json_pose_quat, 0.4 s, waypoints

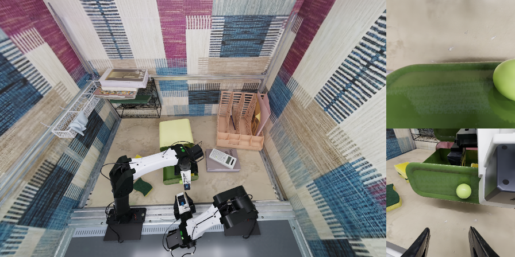R 66 6 102, 92 28 -27, 30 -96 1, 46. L 200 -27 105, 8 -6 -99, -6 100 -7, 84. Camera -123 -54 893, 63 -2 -77, -3 -100 0
{"right": {"position": [0.066, 0.006, 0.102], "rotation": [0.086, -0.786, -0.122, -0.600], "gripper": 0.046}, "left": {"position": [0.200, -0.027, 0.105], "rotation": [0.041, -0.030, 0.998, -0.032], "gripper": 0.084}}

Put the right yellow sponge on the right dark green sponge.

{"right": {"rotation": [0.088, -0.787, -0.121, -0.598]}, "left": {"position": [0.201, -0.019, 0.100], "rotation": [0.042, -0.028, 0.999, 0.007]}}
